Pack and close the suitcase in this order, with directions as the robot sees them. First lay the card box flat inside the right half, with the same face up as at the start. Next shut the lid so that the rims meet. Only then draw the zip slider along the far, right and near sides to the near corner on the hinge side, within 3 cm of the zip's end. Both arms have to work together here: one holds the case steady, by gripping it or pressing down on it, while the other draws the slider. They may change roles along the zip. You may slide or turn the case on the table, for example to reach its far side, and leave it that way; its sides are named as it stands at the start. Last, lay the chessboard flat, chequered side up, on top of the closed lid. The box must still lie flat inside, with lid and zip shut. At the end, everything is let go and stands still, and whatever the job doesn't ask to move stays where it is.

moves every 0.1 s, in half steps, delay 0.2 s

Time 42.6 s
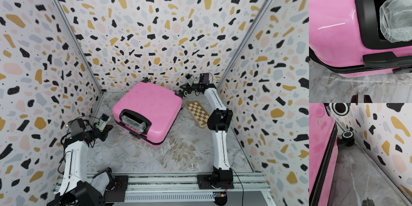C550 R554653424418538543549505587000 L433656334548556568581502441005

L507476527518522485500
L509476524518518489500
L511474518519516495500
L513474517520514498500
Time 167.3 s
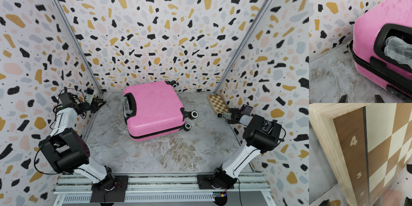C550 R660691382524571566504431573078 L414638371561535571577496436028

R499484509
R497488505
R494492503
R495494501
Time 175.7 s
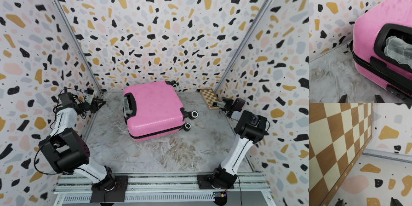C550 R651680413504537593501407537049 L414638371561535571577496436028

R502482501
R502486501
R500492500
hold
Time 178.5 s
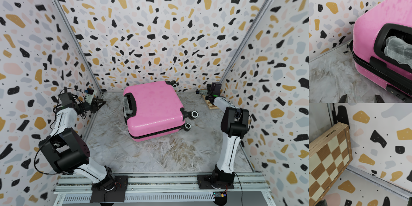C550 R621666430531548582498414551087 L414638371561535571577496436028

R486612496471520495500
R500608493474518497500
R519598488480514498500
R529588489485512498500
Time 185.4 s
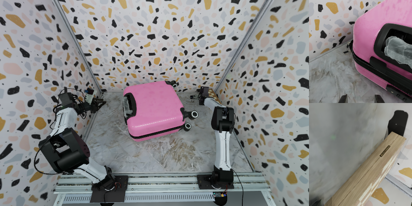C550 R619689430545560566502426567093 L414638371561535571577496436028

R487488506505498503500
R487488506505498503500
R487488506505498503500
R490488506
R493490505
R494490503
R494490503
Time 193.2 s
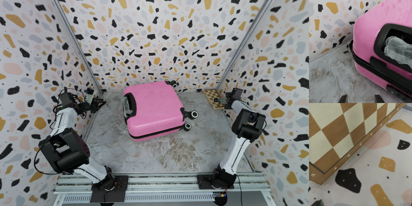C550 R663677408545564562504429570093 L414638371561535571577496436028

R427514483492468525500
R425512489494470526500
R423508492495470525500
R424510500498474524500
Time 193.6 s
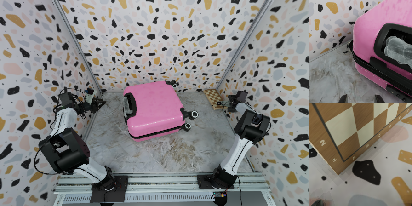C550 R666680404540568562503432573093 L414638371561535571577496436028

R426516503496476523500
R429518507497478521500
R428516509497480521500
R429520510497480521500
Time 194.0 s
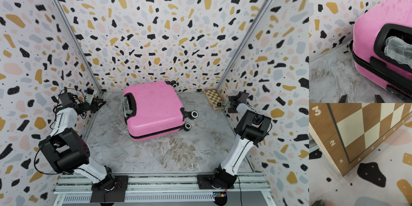C550 R666681403537569563501432574093 L414638371561535571577496436028

R432526514497480521500
R434532515497480521500
R434534517497480521500
R434530515497482521500
R434522515498482520500
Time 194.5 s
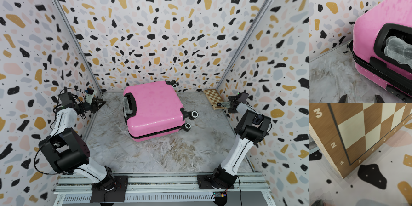C550 R666682403536569563501432574093 L414638371561535571577496436028

R435514513498482520500
R435512513498482520500
R435512513498482520500
R435514513498482520500
R437514512498482520500
R444512509497486517500
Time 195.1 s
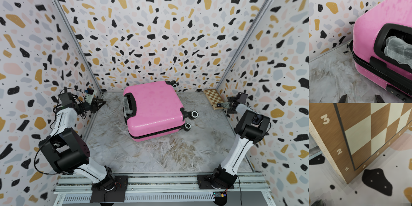C550 R666684403535569563501433574093 L414638371561535571577496436028

R454508508498488515500
R466504506500492512500
R486500501500496507500
R498496499
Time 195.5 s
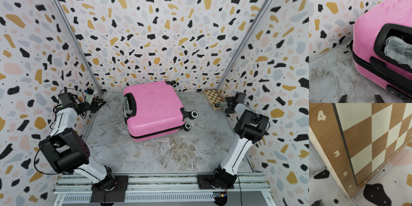C550 R660686405527572564500434575093 L414638371561535571577496436028

R503494499
R504494500
R506492501
R504492500
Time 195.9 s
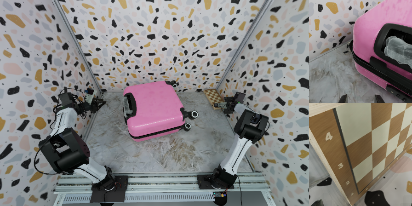C550 R658687405524573564501434575093 L414638371561535571577496436028

R504494500
R503496499
R503496499
R502496501
R502496501
R510506503
R518516508
R521526515
R524540519
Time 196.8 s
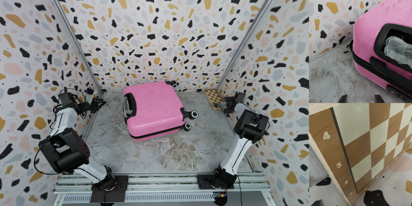C550 R658686405524573564501434575093 L414638371561535571577496436028

R520548509
R515550506
R512542507
R510532511
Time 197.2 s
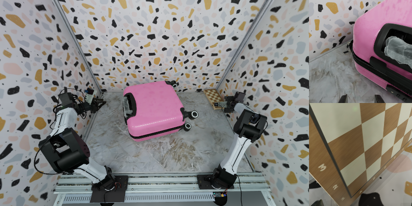C550 R660688408525572565501433574093 L414638371561535571577496436028

R508530510
R506530510
R504530514
R501532510
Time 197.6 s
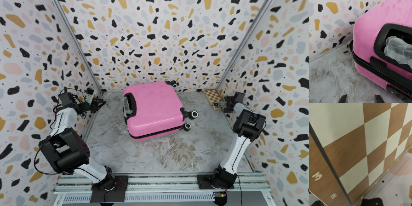C550 R661689409525571565501432574093 L414638371561535571577496436028

R498534508
R497534510
R498534508
R497532505
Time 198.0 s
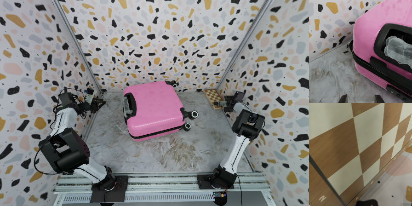C550 R663689411526571566501432573093 L414638371561535571577496436028

R494532503
R494532503
R494532503
R494532503
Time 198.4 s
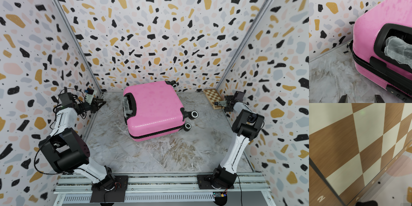C550 R663689412526571565501432574093 L414638371561535571577496436028

R494528503
R495516504
hold
R503492502
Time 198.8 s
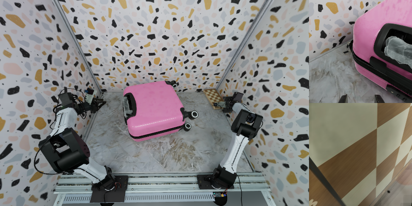C550 R662693412525573564501434575093 L414638371561535571577496436028

R502494501
hold
hold
R500494504
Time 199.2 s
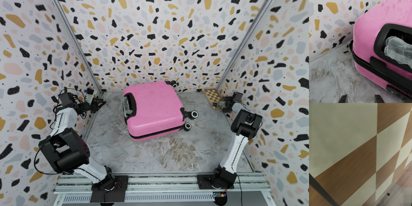C550 R662693412525573564501434575093 L414638371561535571577496436028

R498492511503500499500
R496482514506500501500
R494480515510498503500
R488454516519496504500
R484432519526494506500
R477414519536488510500
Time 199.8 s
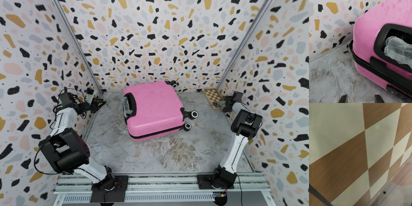C550 R662692413525572564501433574093 L414638371561535571577496436028

R474390517547486511500
R475378515554482511500
R474374517559482509500
R479380516561480506500
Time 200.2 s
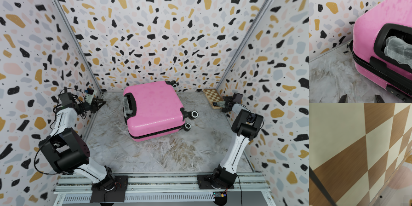C550 R659691413519568571503427569093 L414638371561535571577496436028

R479384516564480505500
R482388515563480502490
R482390515564480501490
R486392520557480498485
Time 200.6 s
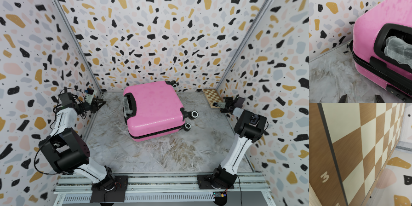C550 R655688412509555583506417555091 L414638371561535571577496436028

R488396525551482495490
R490406529541484494481
R492432525531488495486
R495452520523492497492
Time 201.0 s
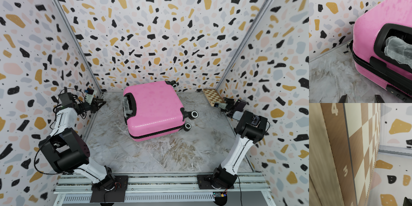C550 R654684413502540592506409540072 L414638371561535571577496436028

R497468521518494497486
R497476521514496496487
R499478522514496496493
R498472520512496495500
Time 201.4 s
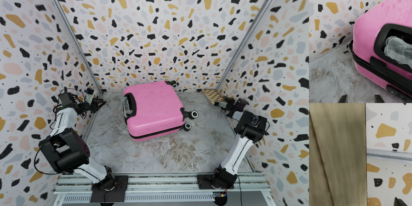C550 R654681415500534594504406534053 L414638371561535571577496436028

R495470516511496497500
R495468513511496497500
R496468511511496497500
R496468511511496497500
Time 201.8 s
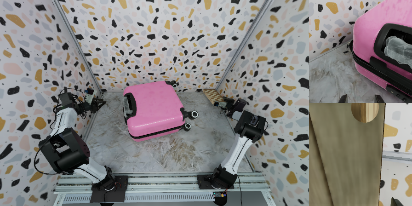C550 R654682416500533594504406533049 L414638371561535571577496436028

R496468511511496497500
R494470510511498497500
R495478509508498498500
R497484505505498499500
R496490502
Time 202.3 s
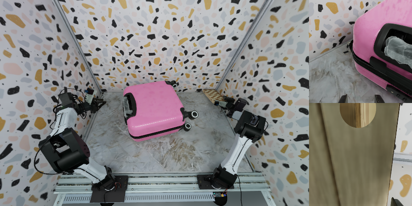C550 R654680417499531595503405531049 L414638371561535571577496436028

R497494501
hold
hold
hold
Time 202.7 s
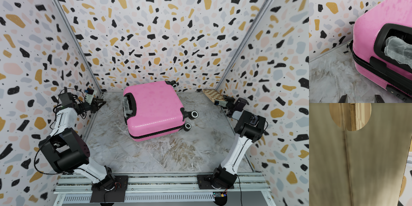C550 R654678418499529596503404529049 L414638371561535571577496436028

hold
R496502500494500499493
R493506500487500499493
R491510499482500499489
R490512497480502498492
R491512492482502499489
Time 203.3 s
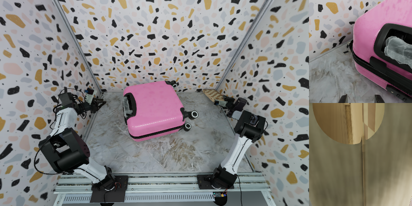C550 R653679418498530595503405531042 L414638371561535571577496436028

R494510490485502498493
R499498490490502497488
R502490489493502496492
R503486488496502495487
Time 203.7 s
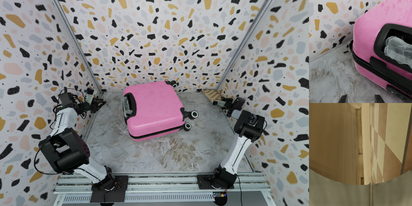C550 R651682418497537593504407537029 L414638371561535571577496436028

R505486484495502497487
R501482478495504497487
R501478470495504497490
R499474462495504497490
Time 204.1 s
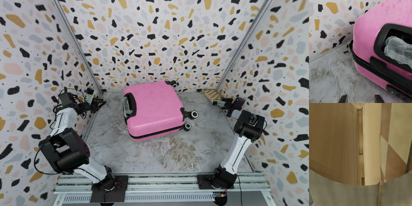C550 R651682418497537593503407537027 L414638371561535571577496436028

R503474460
R504472458
R506470457
R502460457501504498490
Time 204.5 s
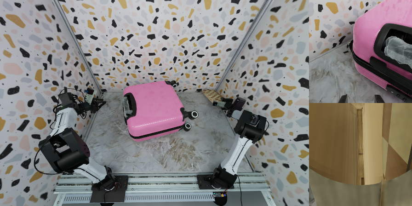C550 R649680415497538593502408538027 L414638371561535571577496436028

R496454459504502498490
R494442459508504498490
R492432463511504497490
R489420468515504497490
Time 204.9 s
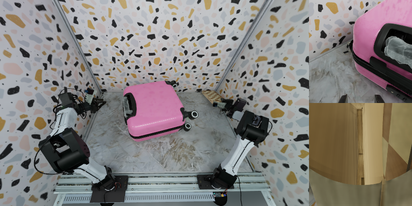C550 R647679410497539592503408539027 L414638371561535571577496436028

R488408472521504496490
R493400477524504495490
R492396482525504494490
R498410487523502493490
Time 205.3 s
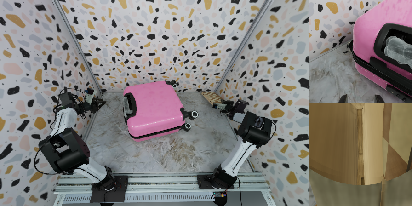C550 R643676405496539592505408539027 L414638371561535571577496436028

R502424492520502493490
R507440495516504493490
R507448492513502494490
R507450492513502494490
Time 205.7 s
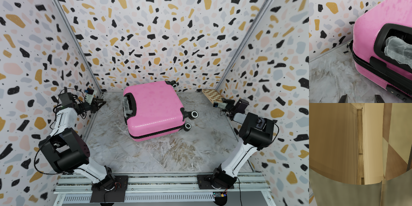C550 R642670404497535594504406535027 L414638371561535571577496436028

R507450492513502494490
R507450495512502495490
R507458500512502495490
R506474501506502497490
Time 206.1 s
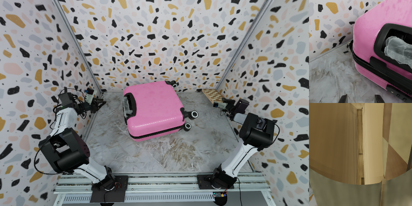C550 R642668403497533594503406533027 L414638371561535571577496436028

R504496500
R504510498
R504512498
R504512498
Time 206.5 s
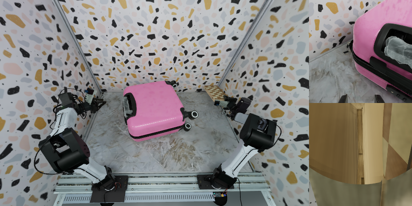C550 R642662404498528596501404528027 L414638371561535571577496436028

R504512498
R504512498
R504512498
R501512498
R501510498
R501508498
R500508500
R500506500
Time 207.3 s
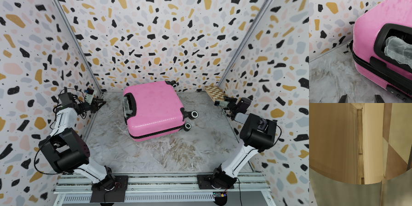C550 R642663404498529596502404529027 L414638371561535571577496436028

R502504501
R500504500
R493488492
R488470481
R466442475501500505490
R446406473507502508490
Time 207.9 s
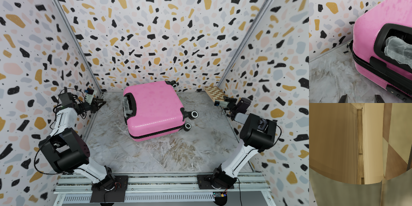C550 R642664403498530595502405530027 L414638371561535571577496436028

R414382477514502515490
R386378482518502524490
R381404486514500527490
R397428486511502525490
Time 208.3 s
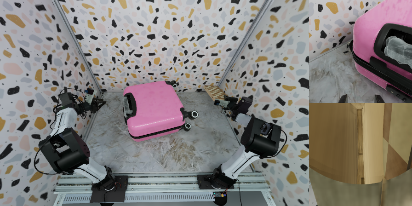C550 R635654398499529596507405529027 L414638371561535571577496436028

R420444486507504523490
R451460488504506516490
R452456486505506515490
R444450486506506513490
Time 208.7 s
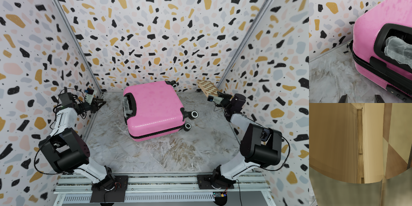C550 R616644396494524597517405525027 L414638371561535571577496436028

R427442483506504513490
R435444488507500511490
R438444487508500510490
R440448484507502508490
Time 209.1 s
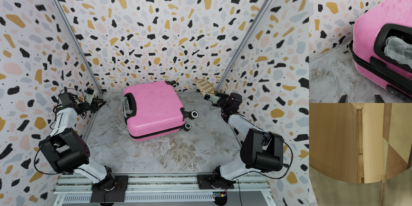C550 R607639394493524597523406525027 L414638371561535571577496436028

R430448480505502507490
R440454484505500507490
R437452484506500506490
R438454483506500506490
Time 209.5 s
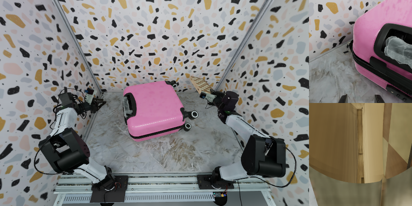C550 R597634392491522597526407524027 L414638371561535571577496436028

R429452482504502505490
R446454485505500503490
R442450485506500501490
R442442485507500500490
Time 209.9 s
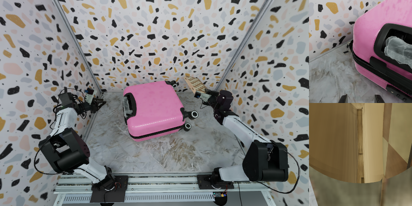C550 R585631389488524596527407526027 L414638371561535571577496436028

R431432483508500498490
R444430488512498500490
R444420488513496498490
R443418487513498498490
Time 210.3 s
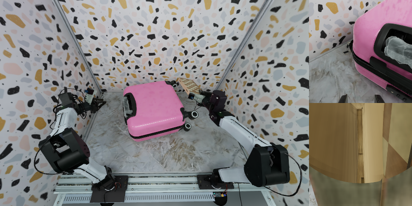C550 R574631386485528595525408531027 L414638371561535571577496436028

R432416486511496497490
R443422487513496498490
R442424485511494497490
R441426482508496493490
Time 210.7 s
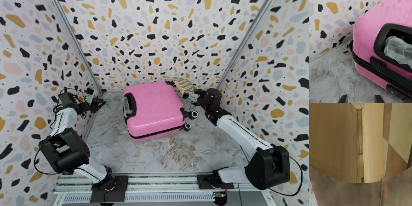C550 R564627384482529594522408532027 L414638371561535571577496436028

R432422481508496491490
R445428487510496492490
R443436487508494491490
R440452488504492489490
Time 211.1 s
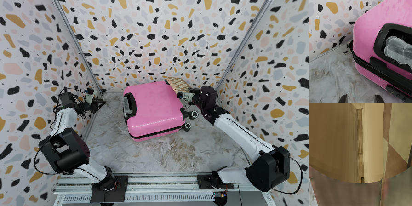C550 R553621381478530593517408534027 L414638371561535571577496436028

R429456486502492485490
R414460485500488484490
R408466483499486481490
R412468484499486481490
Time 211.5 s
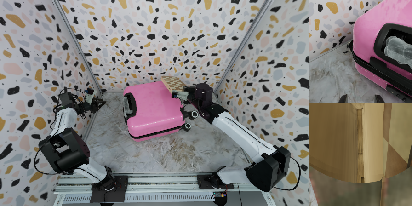C550 R543615378474531591511407535027 L414638371561535571577496436028

R447476492502494485490
R447478492501492487490
R440480488500492484490
R422474487500488484490
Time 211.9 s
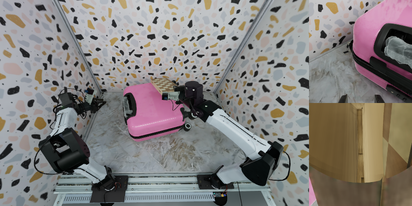C550 R529613374467536587500408538027 L414638371561535571577496436028

R412478481500484484490
R417486479499484486490
R441492486499488486490
R462508494500494488490
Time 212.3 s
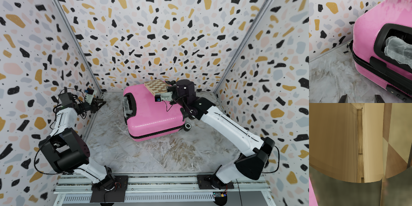C550 R517612371463541584491409540027 L414638371561535571577496436028

R477516500502498492490
R483512502505500496490
R489516507505502496490
R487518506506500497490
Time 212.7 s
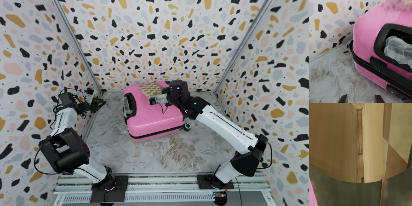C550 R511614369461545580485411543027 L414638371561535571577496436028

R486512508507500500490
R486502508509500501490
R488494509511500502490
R489500507511500502490
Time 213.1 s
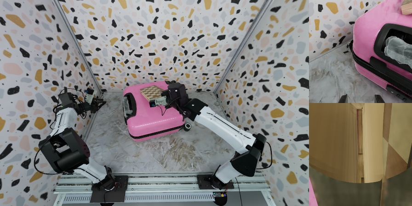C550 R511619369462548579483412544027 L414638371561535571577496436028

R490504506509500501490
R491506504509500501490
R495502501505500499490
R496500500
